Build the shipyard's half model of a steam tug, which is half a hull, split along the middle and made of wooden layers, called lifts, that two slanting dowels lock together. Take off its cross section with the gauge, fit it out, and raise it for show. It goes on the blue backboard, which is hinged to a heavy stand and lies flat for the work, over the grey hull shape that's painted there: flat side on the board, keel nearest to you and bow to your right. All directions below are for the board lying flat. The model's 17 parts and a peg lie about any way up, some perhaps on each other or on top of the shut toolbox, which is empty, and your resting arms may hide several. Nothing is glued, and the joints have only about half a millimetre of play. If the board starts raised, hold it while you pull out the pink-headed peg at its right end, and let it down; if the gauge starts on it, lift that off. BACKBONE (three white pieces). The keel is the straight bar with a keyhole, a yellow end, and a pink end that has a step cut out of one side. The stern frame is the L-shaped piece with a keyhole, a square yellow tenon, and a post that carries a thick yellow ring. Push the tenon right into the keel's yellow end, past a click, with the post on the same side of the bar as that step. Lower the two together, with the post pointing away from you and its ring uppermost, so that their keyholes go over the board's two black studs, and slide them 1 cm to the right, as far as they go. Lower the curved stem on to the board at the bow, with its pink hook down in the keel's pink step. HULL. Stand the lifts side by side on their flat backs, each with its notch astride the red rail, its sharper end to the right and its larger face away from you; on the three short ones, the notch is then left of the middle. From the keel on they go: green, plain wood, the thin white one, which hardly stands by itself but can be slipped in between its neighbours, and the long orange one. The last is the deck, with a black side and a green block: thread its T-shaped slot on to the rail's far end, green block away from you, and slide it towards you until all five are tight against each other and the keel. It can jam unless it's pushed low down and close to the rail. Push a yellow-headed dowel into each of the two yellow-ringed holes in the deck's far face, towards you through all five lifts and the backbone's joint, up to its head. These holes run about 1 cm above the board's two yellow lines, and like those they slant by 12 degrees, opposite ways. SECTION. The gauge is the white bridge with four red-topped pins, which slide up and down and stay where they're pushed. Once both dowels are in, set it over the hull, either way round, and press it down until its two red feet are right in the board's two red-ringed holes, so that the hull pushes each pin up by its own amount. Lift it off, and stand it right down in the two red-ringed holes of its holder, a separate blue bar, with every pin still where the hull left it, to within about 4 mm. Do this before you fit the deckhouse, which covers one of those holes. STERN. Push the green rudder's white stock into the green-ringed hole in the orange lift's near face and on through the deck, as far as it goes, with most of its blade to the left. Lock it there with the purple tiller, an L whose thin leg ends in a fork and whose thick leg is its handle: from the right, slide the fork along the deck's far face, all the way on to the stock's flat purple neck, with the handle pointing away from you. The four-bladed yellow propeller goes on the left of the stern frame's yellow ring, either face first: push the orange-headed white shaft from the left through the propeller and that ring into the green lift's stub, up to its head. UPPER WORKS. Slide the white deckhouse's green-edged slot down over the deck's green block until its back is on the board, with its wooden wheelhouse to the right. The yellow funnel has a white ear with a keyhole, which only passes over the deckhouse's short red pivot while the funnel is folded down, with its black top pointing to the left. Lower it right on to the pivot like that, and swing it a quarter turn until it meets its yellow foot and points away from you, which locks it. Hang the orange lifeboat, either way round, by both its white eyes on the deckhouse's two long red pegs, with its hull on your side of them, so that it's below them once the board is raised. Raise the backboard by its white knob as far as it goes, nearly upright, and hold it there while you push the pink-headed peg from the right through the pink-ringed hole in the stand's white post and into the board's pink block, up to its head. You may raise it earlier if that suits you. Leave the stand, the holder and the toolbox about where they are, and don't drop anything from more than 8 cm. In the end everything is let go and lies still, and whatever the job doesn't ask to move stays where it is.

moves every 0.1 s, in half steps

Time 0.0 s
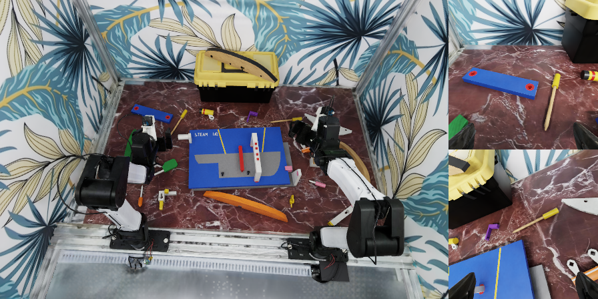C560 R567708388486556581590542486094 L430723398503530595600500496094

R505488492494498496500 L500490496496500500500
R511476483490496493500 L499482492490500501500
R520450469479492485500 L497462486484500501500
R525424458475488478500 L497442484480502501500
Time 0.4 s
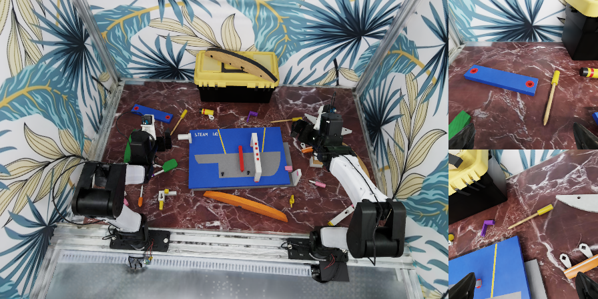C560 R569705386488562577591538484094 L430720397503534594600501496094

R528412444468484474500 L497438480472502502500
R530422430460482471500 L498452470462502502500
R533438416450482469500 L495466460452502503500
R534446408444482468500 L495472452446502501500
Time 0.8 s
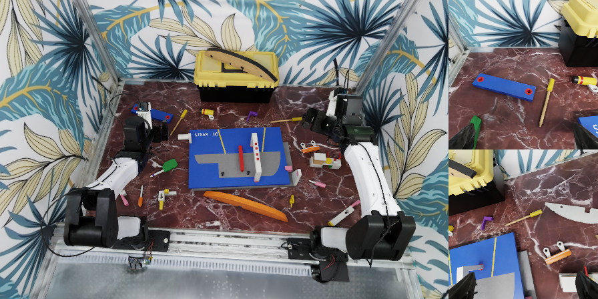C560 R574686381492571570596524486094 L430706395504544590600501495094

R534460410442482470500 L493468446444502502500
R534472410442484470500 L490460443442502502500
R529484416446486473500 L490454437442502504500
R523488424452486477500 L490450433440502504500
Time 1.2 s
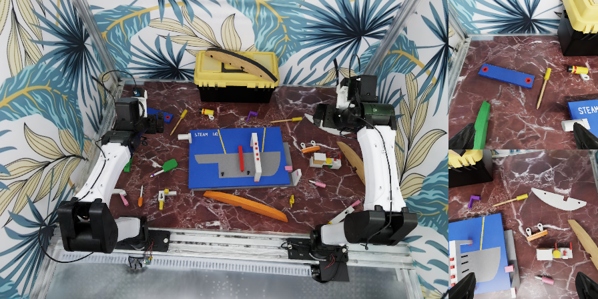C560 R579676373498584554599509488094 L429693392504561579600501494094

R518496439463490482500 L491452428436502504500
R515500451471492486500 L489458427432502504500
R510506463479494491500 L489466425434502504500
R506506476486496493500 L489470423438502502500
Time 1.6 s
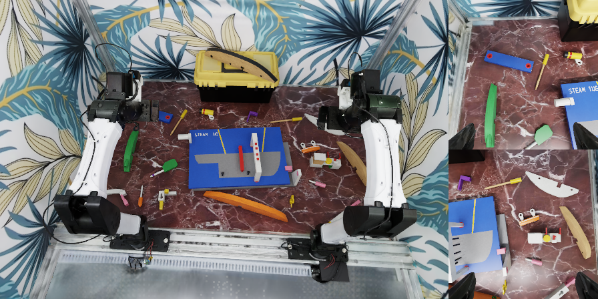C560 R581675368501590544600503491094 L429679388503577564600502494094

R505506484490498495500 L491482426446502501500
R505504490494498496500 L492488432452502501500
R503502492496498496500 L494498442462502500500
R504500494 L495502454470502500500
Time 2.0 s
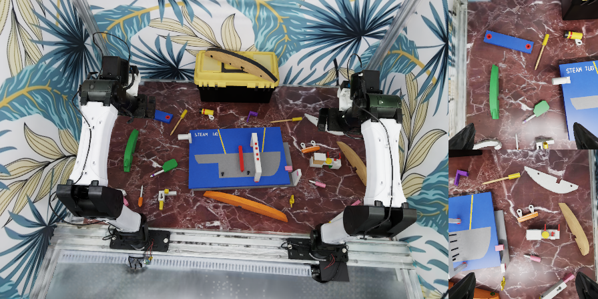C560 R581676367502591542600502491094 L428675382503587549600501493094

R502500494 L496506464480502501500
R502500496 L496506474486502501500
L497504482492500501500
L495502486
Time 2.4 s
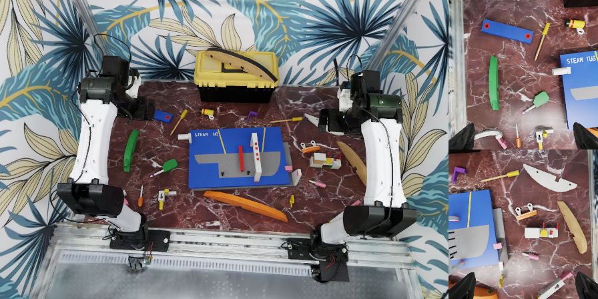C560 R581676366503591541600501492094 L428675379502590544600501492094

L495500490
L495500490
L497498492
L498498494
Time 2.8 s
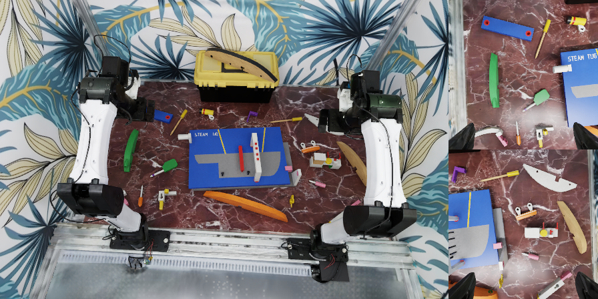C560 R581676366503591541600501492094 L427676378502590542600501492094

hold
hold
hold
hold
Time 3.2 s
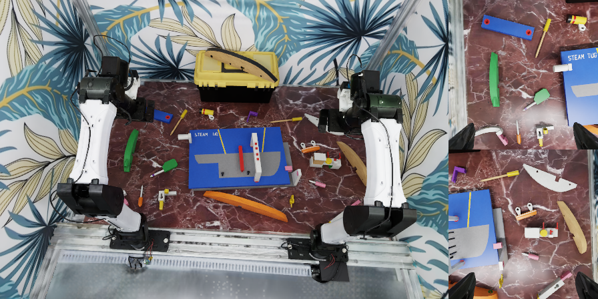C560 R581676366503591541600501492094 L427676378502591542600501492094

R476514502498498500460
R450530501496496500460
R410558500492496503460
R382576500490496503480
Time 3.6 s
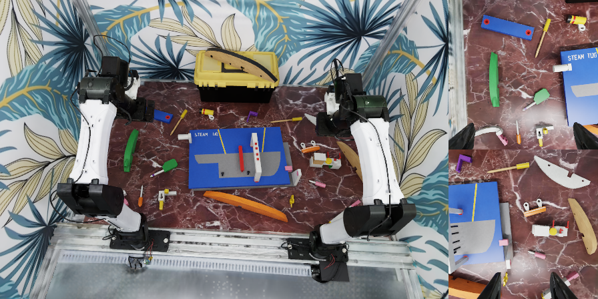C560 R572682365501593536600500498041 L427676378502591542600501492094

R372578500492500503489
R372576504496504502500
R374580508496508502500
R372588510492508503500
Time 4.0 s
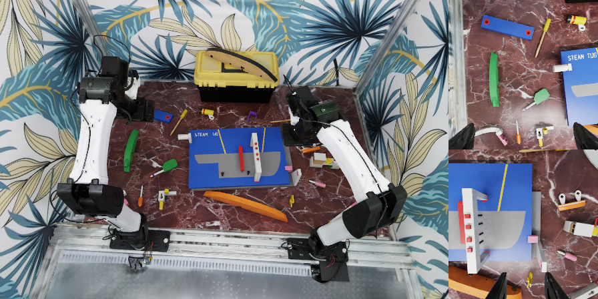C560 R549695364499595530600500505035 L427676378502591542600501492094

R383582512494508502500
R392574511494508502500
R414560508498508502500
R430550505498508500500
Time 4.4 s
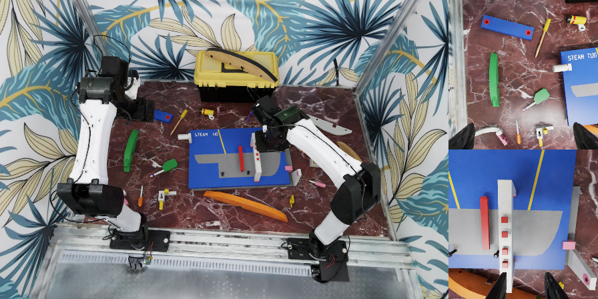C560 R531706364498597525600500507035 L427676378502591542600501492094

R452534505500508500500
R468524504500508500500
R484510505502508500500
R492502505502506500500
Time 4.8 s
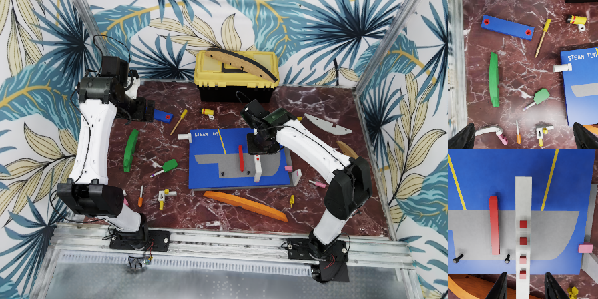C560 R527710365498597524600500505035 L427676378502591542600501492094

R496498502
hold
hold
hold
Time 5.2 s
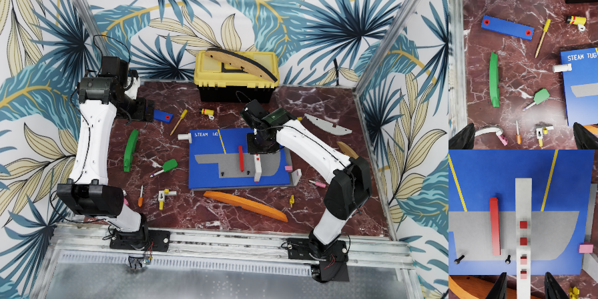C560 R526710365498597525600501505035 L427676378502591542600501492094

hold
hold
hold
hold
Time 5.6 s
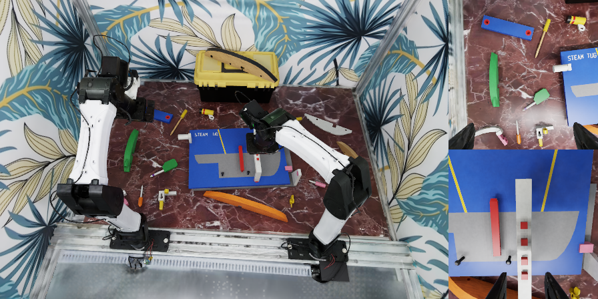C560 R526710365499597525600500504035 L427676378502591542600501492094

hold
R498522506502500500500
R499540510
R499552512502500502500
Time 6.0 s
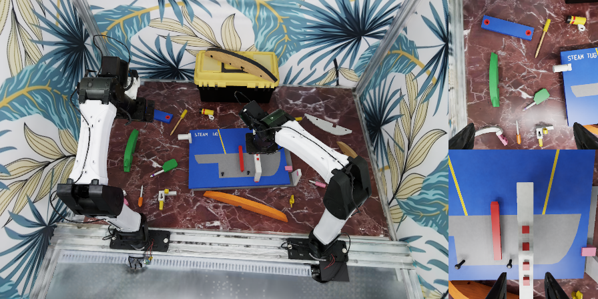C560 R526712366499597526600500503035 L427676378502591542600501492094

R501554510
R501544512
R501536514
R503530510
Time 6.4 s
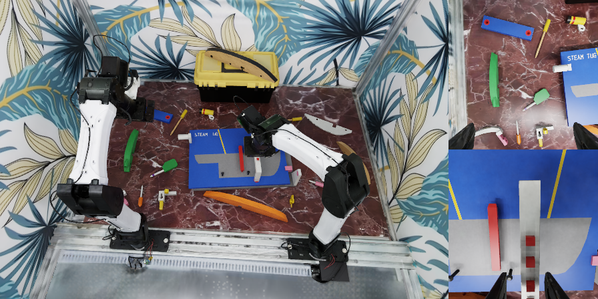C560 R525718367498596527600501503035 L427675378502590542600501492094

R504528506
R506528504
R506530504
R506532504
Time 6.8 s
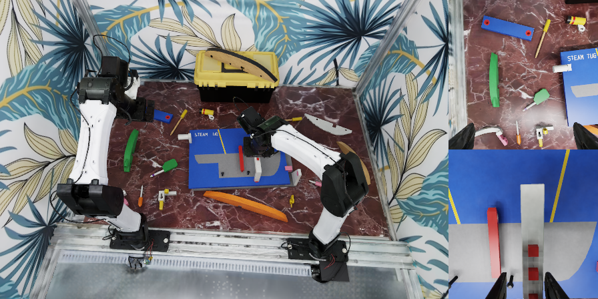C560 R524720368498596528600501503035 L427675378502590543600501492094

R506528502
R508522499
R508516497
R508514495
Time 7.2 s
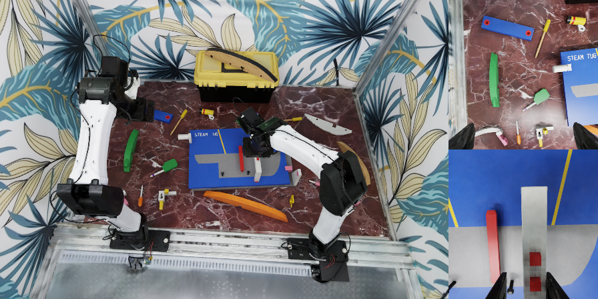C560 R524722369498596528600502503035 L427675378502590543600501492094

R510514495
R510514495
R508512495
R502506496
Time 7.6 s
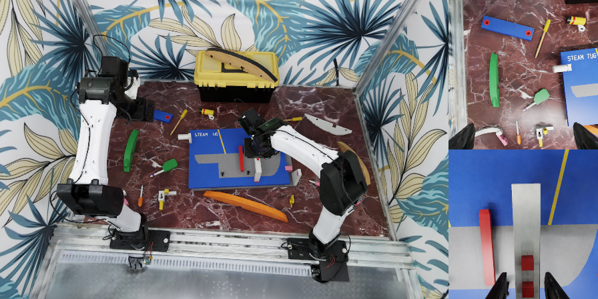C560 R526723369499596527600500503035 L427675378502590543600501492094

R498502496
hold
hold
R500500498500500500465
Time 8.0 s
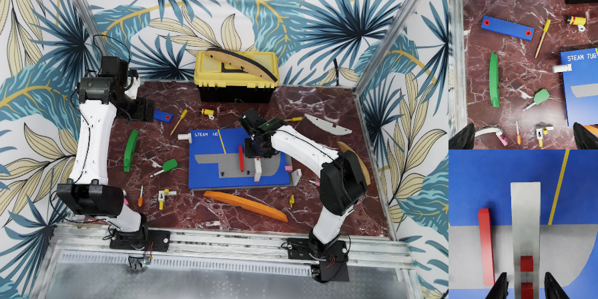C560 R526723369498596526600501503026 L427675378502590543600501492094

R500500500500500500465
R500500500500500500483
R500500500500500500483
R500500500500500500483
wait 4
R500488500
R500478500
R500454500
R498432500
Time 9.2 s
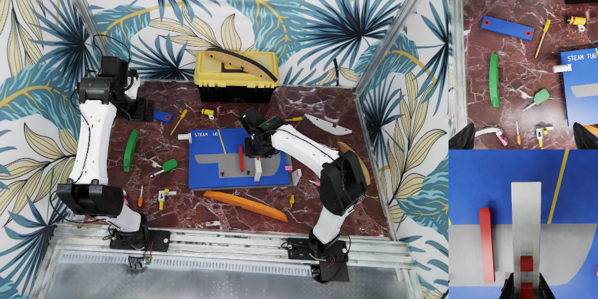C560 R526721369498597526600501504018 L427675378502590543600501492094

R463428522498520502490
R430436541496538504490
R409458548492550503490
R416480539488556499490
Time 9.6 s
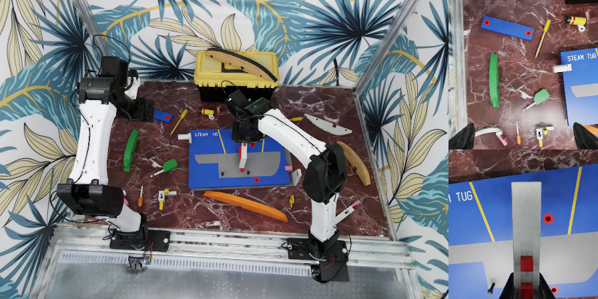C560 R512712378497596526599506490018 L427675378502590543600501492094

R441486524486554497490
R461484519488550495490
R480482507490542493490
R490486499491534491490
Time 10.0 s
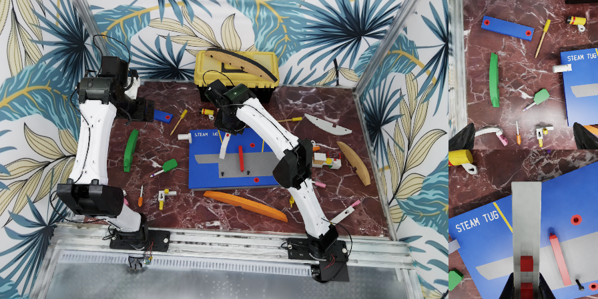C560 R500710386498597524595509469018 L427675378502590543600501492094

R495494490496528494490
R507498484495520492490
R511496485497514492490
R513494489499508492490
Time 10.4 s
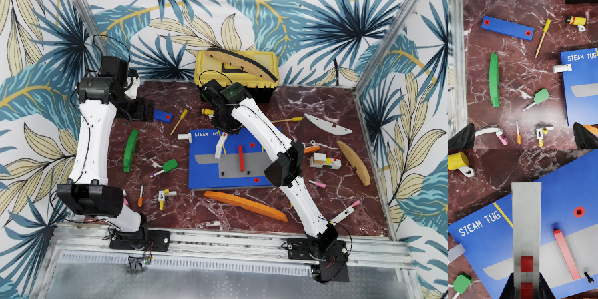C560 R499710385500598521592509461018 L427675378502590543600501492094

R512494493502506494490
R510494495502504494490
R508494497504502494490
R508492497
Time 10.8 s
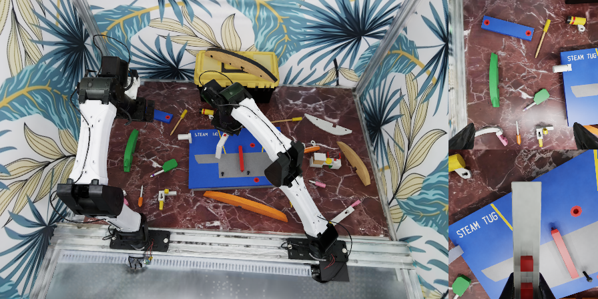C560 R499710385502598522591507460018 L427675378502590543600501492094

R506494496
R506496496
R506496496
R504494496
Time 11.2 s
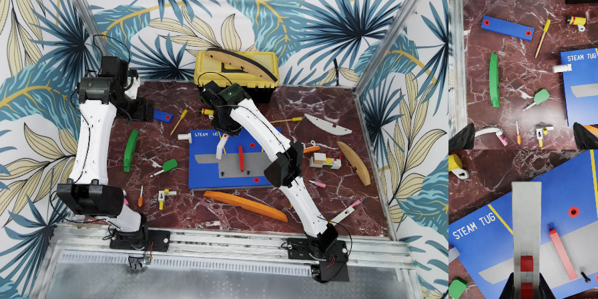C560 R500711384504597522591505460018 L427675378502590543600501492094

R502490498
R502490498
R502490498
R502490498
R502490498
R502490498
R502492498
R502494496
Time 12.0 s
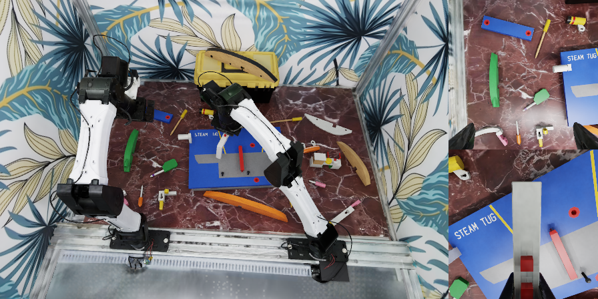C560 R500711385503597523591506460018 L427675378502590543600501492094

R504494496
R502496496
R504496496
R502500496
R502504498
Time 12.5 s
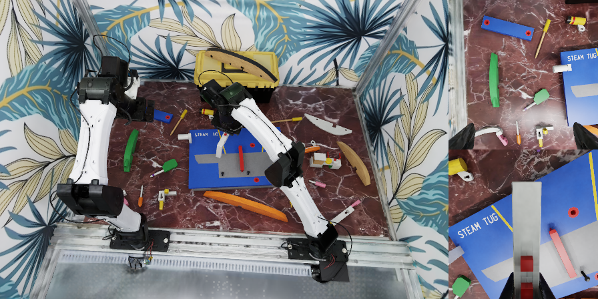C560 R500709385503597524591507460018 L427675378502590543600501492094

R502508498
R502508498
R486512505500510504490
R486512505500510504490
R488516503498508502490
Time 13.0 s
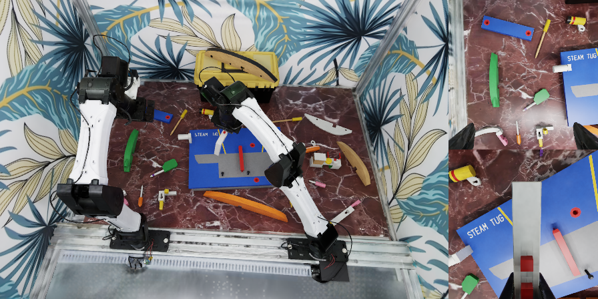C560 R499705385500596527590512458018 L427675378502590543600501492094

R494534498492504497490
R498542496490504495490
R500544494488502493490
R500542494490502493490
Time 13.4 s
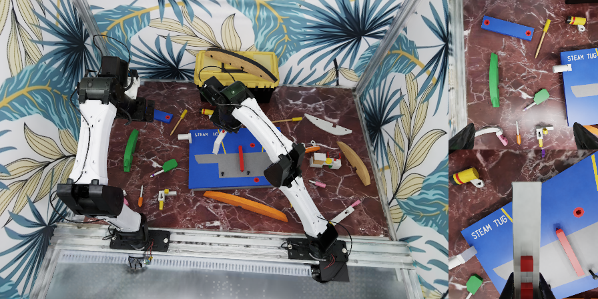C560 R498706386499596527589513456018 L427675378502590543600501492094

R499538492490500493490
R501524492492500495490
R503508492
R505500492
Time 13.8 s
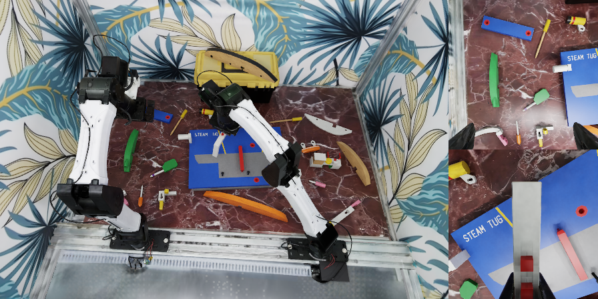C560 R498711386501597524589510456018 L427675378502590543600501492094

R505498492
R505498492
R505498492
R506498494
R508498493
R508498493
R507500492
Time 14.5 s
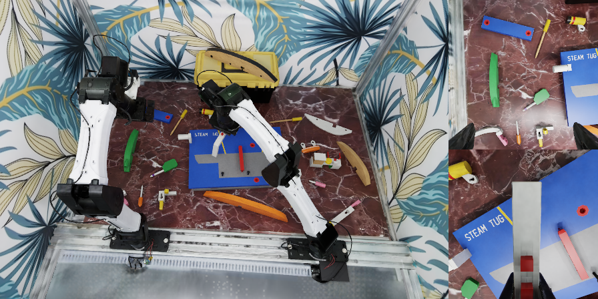C560 R497710386501597525589511456018 L427675378502590543600501492094

R507502492
R507502492
R507502492
R507500492
R507500492
R507500492
R507500492
R507502492
R507502492
R496500498500508502490
R498502498500508502490
R498502498500506502490
R502506498
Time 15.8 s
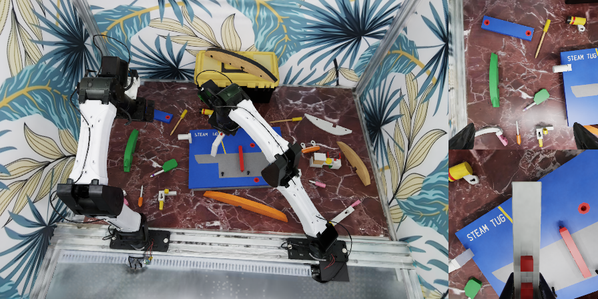C560 R497711385501597524588510454018 L427675378502590543600501492094

R502504500
R496490504
R495482508506502506490
R493480508506502506490
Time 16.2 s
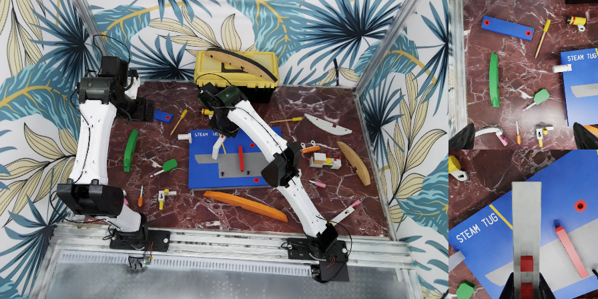C560 R497712385502597523588509453018 L427675378502590543600501492094

R493480508506500506490
R498494504
R504514496496500496490
R506518496494500494490
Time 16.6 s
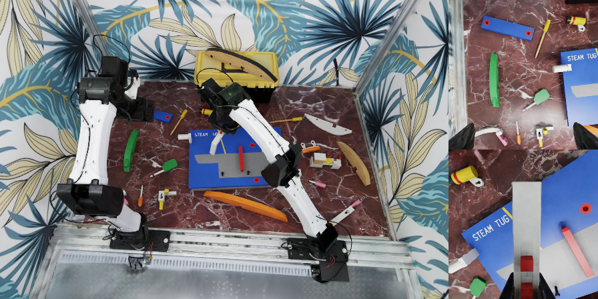C560 R496708386499596527587514453018 L427675378502590543600501492094

R506518496494500494490
R506516496496500494490
R506516496496500494490
R506514496496500494490
R506510496496500496490
R506508496
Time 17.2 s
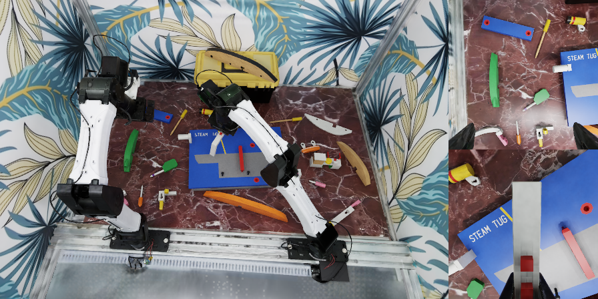C560 R496710386500597525587513453018 L427675378502590543600501492094

R506502494
R506498496
R506496496
R504492496
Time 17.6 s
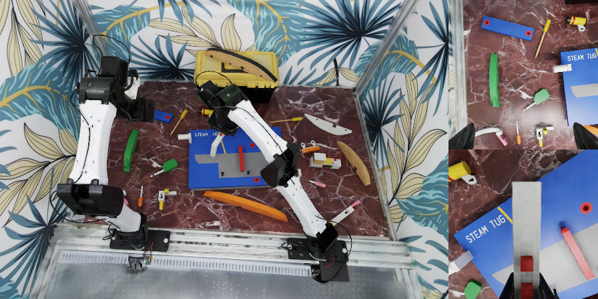C560 R496711386500597525587512453018 L427675378502590543600501492094

R504492496
R504492496
R504492496
R504492496
R504492496
R494492500502504504490
R494492500502504504490
R496492500502504504490
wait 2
